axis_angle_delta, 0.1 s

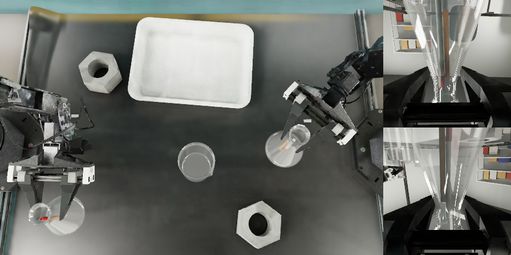R -4 -192 137, -70 66 -26, -69 -72 2, 33. L -149 277 131, -97 1 -24, -1 -100 -3, 40. Camera -161 -1 813, 26 1 -96, 2 -100 -1

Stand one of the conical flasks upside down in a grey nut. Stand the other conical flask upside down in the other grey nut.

right position: 0.4 0.3 0.5; rotation: 0.83 -0.20 -0.51 1.3; gripper: 0.0
left position: 0.2 -0.4 0.4; rotation: -0.63 0.23 0.74 1.2; gripper: 0.0
